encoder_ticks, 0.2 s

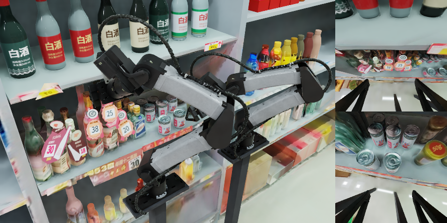R joints 42 40 22 -34 20 24, 197 -112 104, 66 13 -74, 18 -98 -1, 85. L joints 43 40 66 -66 34 26, 193 262 325, 84 3 -54, 3 -100 -1, 93. Camera -586 578 777, 69 -49 -54, -58 -81 0
2522,2500,2302,1658,2276,2325,85,2533,2504,2797,1299,2429,2341,93

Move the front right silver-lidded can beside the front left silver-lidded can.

2524,2501,2313,1636,2281,2328,85,2533,2504,2797,1299,2429,2341,93
